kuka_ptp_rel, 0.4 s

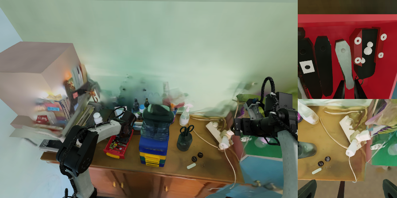R joints -13 77 98 -84 -5 -12, 275 -360 301, 46 -2 -89, -1 -100 1, 94. L joints -20 105 63 -32 -7 -97, 361 200 20, 31 2 -95, 93 -22 30, 14. Camera -88 29 831, 70 5 -71, 7 -100 0

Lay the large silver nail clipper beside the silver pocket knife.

L: PTP_REL {A1 0.92, A2 -4.11, A3 4.62, A4 -7.85, A5 0.54, A6 1.51}
L: GRIP(0.0)
